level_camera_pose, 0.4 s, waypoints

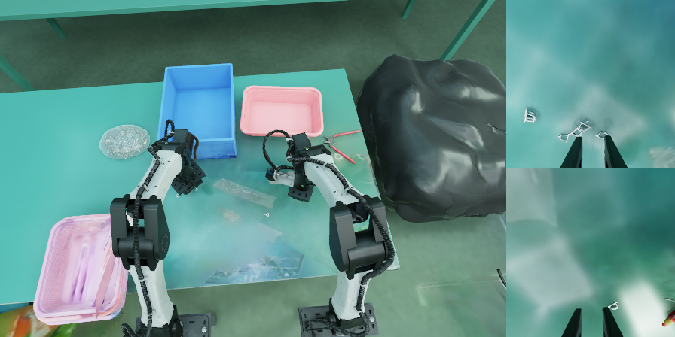R 131 862 334, 0 100 1, 32 -1 95, 18. L -223 876 361, 0 100 1, 75 -1 66, 20. Camera 899, -2 90 44, 100 2 0
R533715334500600501532499595018 L444719340500600501575499566020

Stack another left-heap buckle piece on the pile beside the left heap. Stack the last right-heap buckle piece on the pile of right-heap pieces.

R538717336500600500520500598018 L446718341501600499566500575018
